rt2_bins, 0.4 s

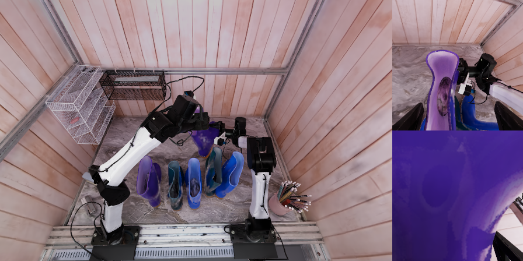R 496 -134 143, 19 98 -7, 36 0 93, 75. L 365 -63 385, 69 -43 -58, -28 -90 33, 86. Camera -125 -46 900, 64 -1 -77, -1 -100 0

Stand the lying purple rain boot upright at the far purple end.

0 128 128 128 128 128 128 159 133 123 114 134 134 128 21
